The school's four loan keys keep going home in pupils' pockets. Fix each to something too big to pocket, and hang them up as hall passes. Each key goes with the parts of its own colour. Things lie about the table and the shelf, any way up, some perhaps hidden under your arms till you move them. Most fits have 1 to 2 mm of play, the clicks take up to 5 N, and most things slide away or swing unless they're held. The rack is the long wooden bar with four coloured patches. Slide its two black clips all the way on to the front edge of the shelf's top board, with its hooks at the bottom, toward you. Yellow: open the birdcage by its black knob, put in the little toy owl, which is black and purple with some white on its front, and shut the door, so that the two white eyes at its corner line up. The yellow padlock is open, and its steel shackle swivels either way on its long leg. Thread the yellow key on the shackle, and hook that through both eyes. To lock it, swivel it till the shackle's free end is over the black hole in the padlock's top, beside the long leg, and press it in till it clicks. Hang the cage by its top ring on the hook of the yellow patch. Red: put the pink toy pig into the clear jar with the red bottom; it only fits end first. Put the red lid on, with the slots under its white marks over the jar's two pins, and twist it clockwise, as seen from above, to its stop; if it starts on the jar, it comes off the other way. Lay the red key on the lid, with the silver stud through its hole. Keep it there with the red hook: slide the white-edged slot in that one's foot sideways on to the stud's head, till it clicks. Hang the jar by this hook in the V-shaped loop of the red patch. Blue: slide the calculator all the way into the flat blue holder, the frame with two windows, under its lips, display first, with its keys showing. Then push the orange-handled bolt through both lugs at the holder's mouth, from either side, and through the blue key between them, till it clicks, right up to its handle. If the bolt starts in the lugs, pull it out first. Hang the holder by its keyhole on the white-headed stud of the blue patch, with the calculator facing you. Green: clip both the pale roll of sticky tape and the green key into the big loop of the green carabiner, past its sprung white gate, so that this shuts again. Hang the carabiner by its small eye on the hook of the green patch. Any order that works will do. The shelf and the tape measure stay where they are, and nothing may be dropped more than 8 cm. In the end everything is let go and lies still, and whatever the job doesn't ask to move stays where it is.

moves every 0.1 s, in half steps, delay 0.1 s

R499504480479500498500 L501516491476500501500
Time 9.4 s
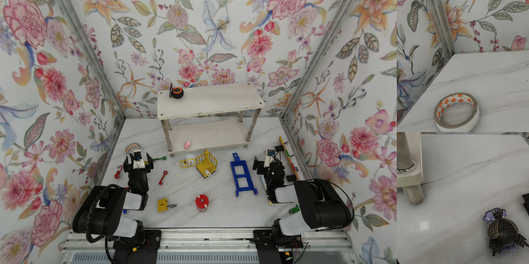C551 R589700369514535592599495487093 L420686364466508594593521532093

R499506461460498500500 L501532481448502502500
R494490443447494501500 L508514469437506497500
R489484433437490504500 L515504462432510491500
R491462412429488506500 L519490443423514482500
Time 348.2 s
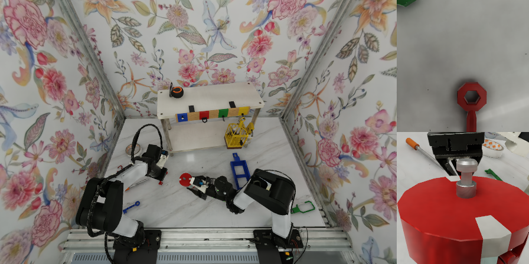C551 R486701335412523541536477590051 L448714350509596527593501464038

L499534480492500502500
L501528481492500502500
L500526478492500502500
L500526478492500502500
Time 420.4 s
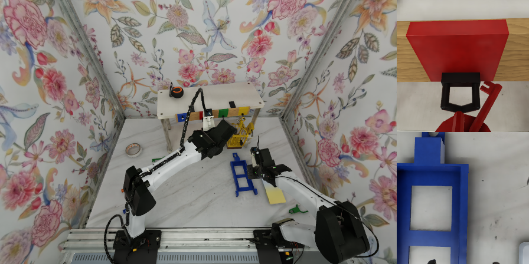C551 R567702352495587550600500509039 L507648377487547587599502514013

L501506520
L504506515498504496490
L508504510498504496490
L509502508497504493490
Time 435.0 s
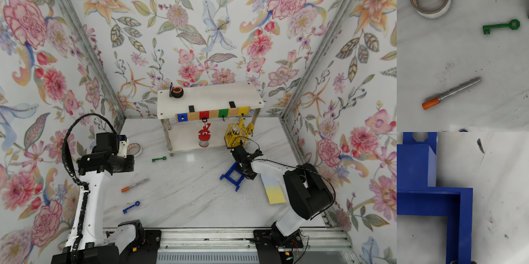C551 R568714357531589535575500434008 L420666338496589545600501507033

R511506509506506494492 L483498489493520496500
R512502501502506494492 L515484503502522497500
R513500499499504494492 L516478506507514497500
R511500498499504494492 L511478505506508499500
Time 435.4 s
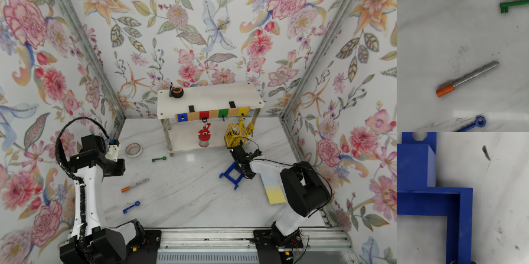C551 R568715359531587537574502432008 L413670335499593538600500503033

R511500498499504494492 L509478504506506499500
R511500498499504494492 L507482504504504498500
R511500498499504494492 L504490501
R507500497
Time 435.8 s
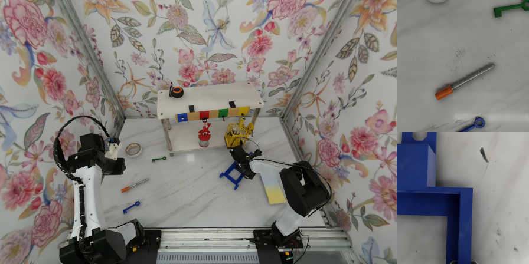C551 R568715359533587537573502432008 L414667336500592540600500500033

R507500497
R507500497
R507500497
R506500499
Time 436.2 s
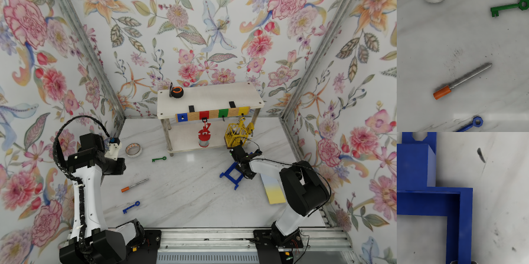C551 R569715359533587536572501431008 L415667336501592540600499499033

R504500498
R504500498
R510502485493500496514
R518504473488504492514
R504484464487498494512
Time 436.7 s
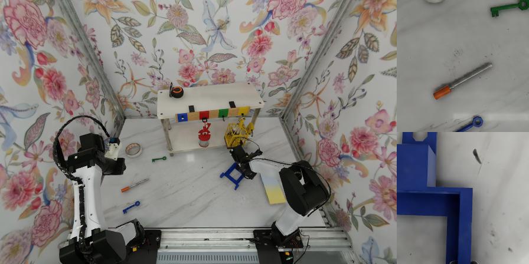C551 R570715358536587535572499430015 L415667336501592540600499499033

R482460462488492499500
R469438463484478506540
R459418468484468513540
R479416470477462521540
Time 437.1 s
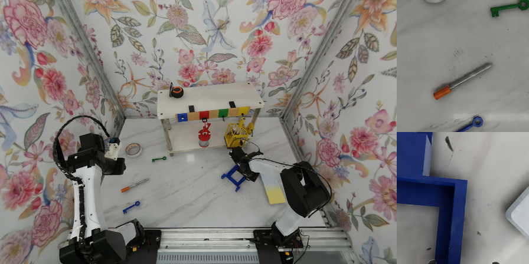C551 R571712353539588528573489433049 L415667336501592540600499499033

R498428463467458524533
R512438460462454525524
R518442462461452527508
R510448459457444529500
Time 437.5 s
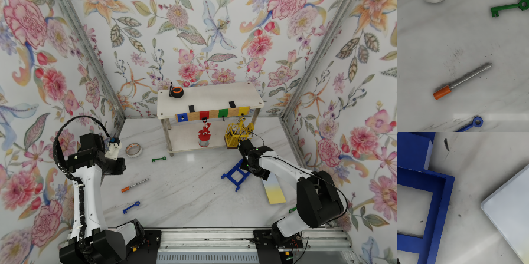C551 R575702350531593521582485445091 L414667336501592540600499499033

R504450457457436532500
R514460461457436532500
R525468466459436533500
R528488473462444532500
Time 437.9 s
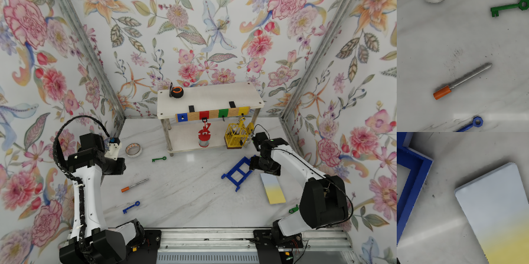C551 R582696346520598506593483467091 L414667336501592540600499499033

R527508474460448531500
R518526473461452529500
R514528476466456530500
R513526477468460529500
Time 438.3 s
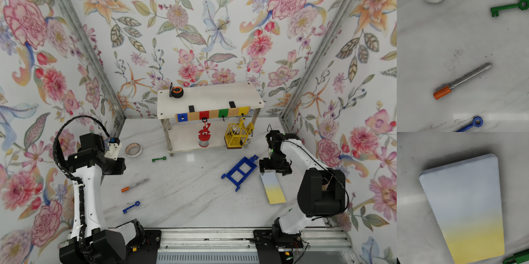C551 R592699343513598487598485489091 L414667336501592540600499499033

R513526480471464529500
R499514487481472526500
R486502493490480522500
R475490498499486519500
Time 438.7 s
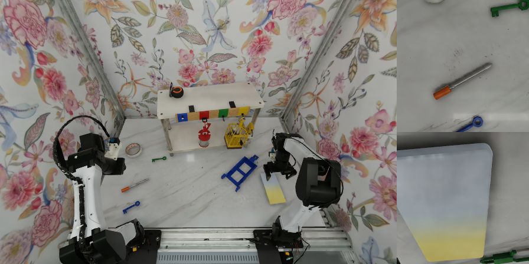C551 R598705339510596473600491503091 L414667336501592540600499499033

R473488501502492516500
R473488501502494516500
R473488501502496516500
R474490499503498514500
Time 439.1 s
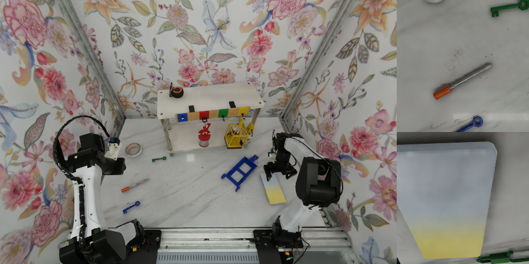C551 R597705339508596472600493507091 L414667336501592540600499499033

R479494498502498511500
R486494500503500507500
R493494500
R497494501
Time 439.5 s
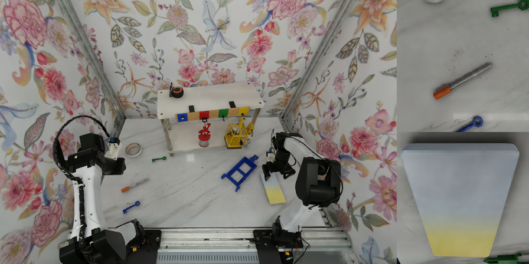C551 R595704339503596472600499508091 L414667336501592540600499499033

R500496500
hold
hold
hold
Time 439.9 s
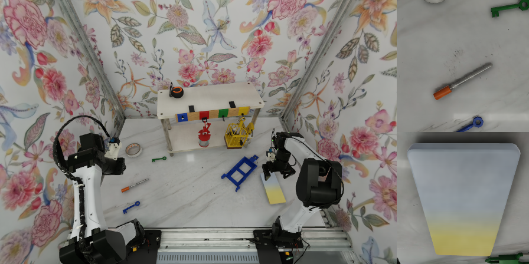C551 R594703340503596474600499508091 L414667336501592540600499500033

hold
R501520496501500498500
R500532493504500501500
R500542493
R502530504507500500500
R503526509507500500500
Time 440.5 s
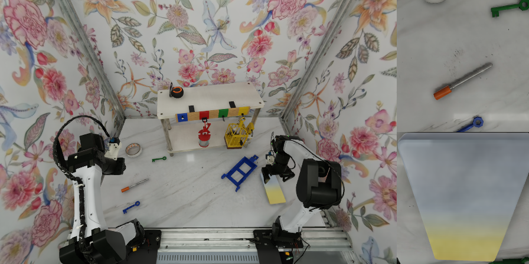C551 R594707337503596472600499508091 L414667336501592540600499500033

R503524507507500500500
R503526499
R502524497
R503522499504500501500
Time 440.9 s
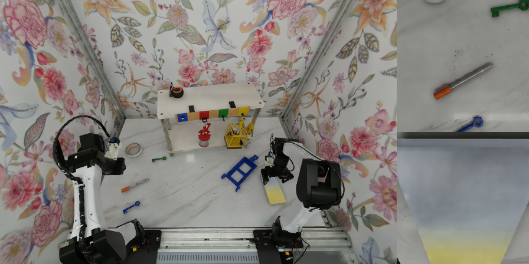C551 R594710336503596473600499508091 L414667336501592540600499500033

R503522499
R503520499502500501500
R503516502
R504512505
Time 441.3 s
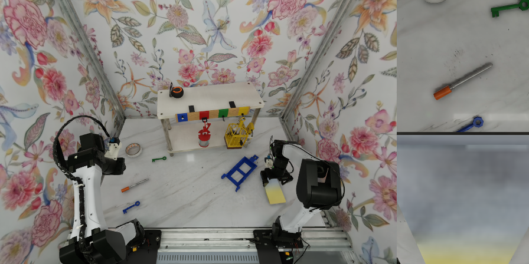C551 R594712335503596474600499508091 L414667336501592540600499500033

R502510504
R503510502
R503510502
R503510502
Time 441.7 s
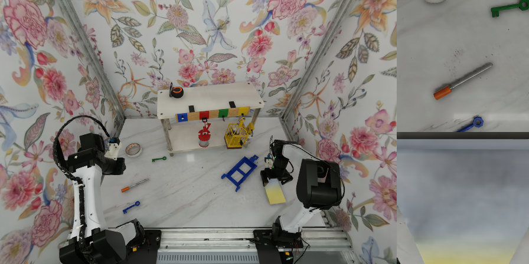C551 R594712336503597474600499508091 L414667336501592540600499500033

R502510501
R500508500
R501506498
R501504498
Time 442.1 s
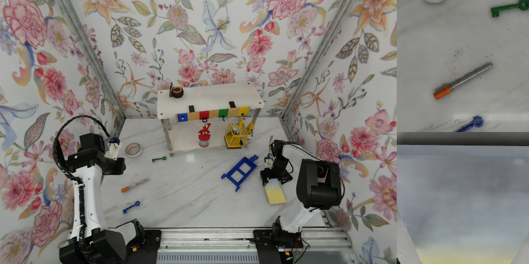C551 R594713336503597475600499509091 L414667336501592540600499500033

R501504498
hold
hold
R500508500
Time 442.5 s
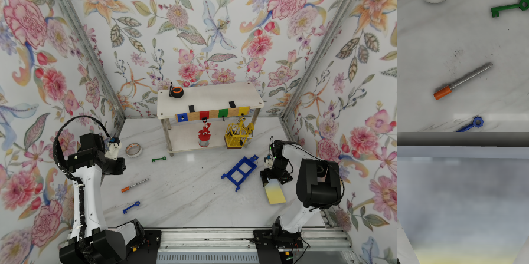C551 R594714336503597475600499508091 L414667336501592540600499500033

R500512500
R501518498503500499500
R501518496
R501518496
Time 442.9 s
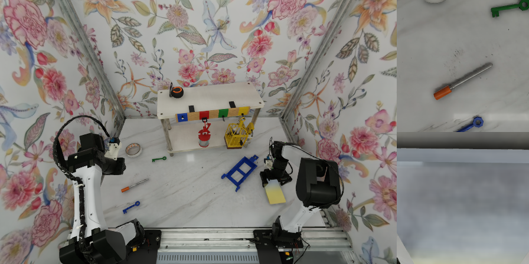C551 R594716335503597474600500508091 L414667336501592540600499500033

R500514500503500499500
R501510503
R501504503
hold
